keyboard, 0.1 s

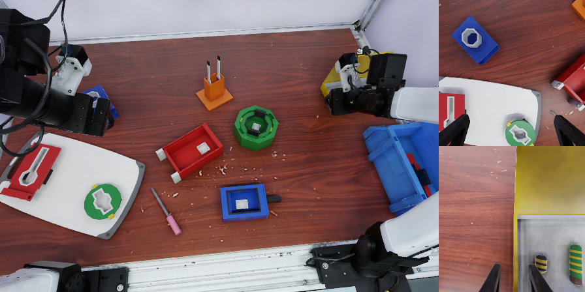R 327 583 439, -12 77 62, 98 0 19, 29. L -265 430 275, 4 92 38, 99 3 -17, 95. Camera 617, 0 90 44, 100 0 0

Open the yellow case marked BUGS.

R> f1
